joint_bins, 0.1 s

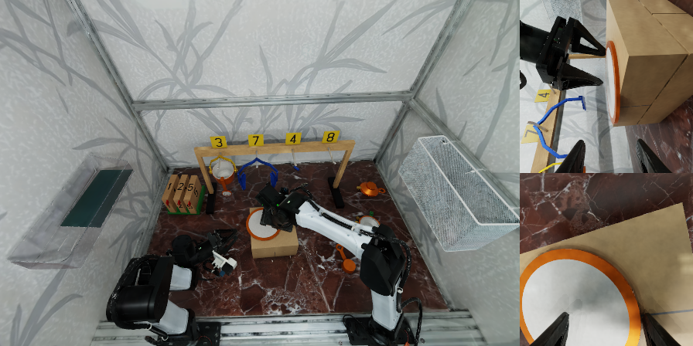R joints 46 114 98 -54 9 59, 338 9 121, 33 13 -93, -21 -96 -21, 63. L joints 2 92 12 70 59 99, 289 164 119, 51 -85 -9, -4 8 -100, 47. Camera -54 50 869, 65 1 -76, -2 -100 -3

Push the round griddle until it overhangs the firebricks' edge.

129 130 131 127 128 129 179 128 128 128 128 128 128 133
